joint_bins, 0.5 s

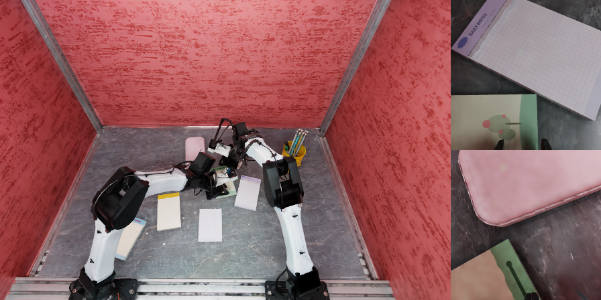R joints 18 138 112 -42 -31 -51, 492 -57 45, 14 57 -81, 97 -25 -1, 0. L joints -39 124 81 -10 24 29, 363 -75 37, 16 -66 -74, -97 -24 0, 23. Camera -118 -63 884, 63 -1 -77, 1 -100 2

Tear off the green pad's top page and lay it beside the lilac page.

127 128 121 134 127 126 0 129 129 122 134 130 131 66
